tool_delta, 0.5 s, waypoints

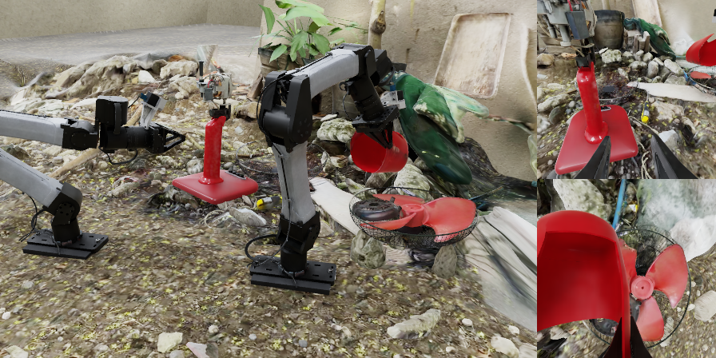R 297 357 1017, 49 87 5, 60 -30 -74, 4. L -245 368 1109, 80 17 58, 59 -2 -81, 41. Camera 622, 0 41 91, 100 0 0

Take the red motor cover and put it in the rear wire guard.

R523552538476504475496 L487483470501489500505
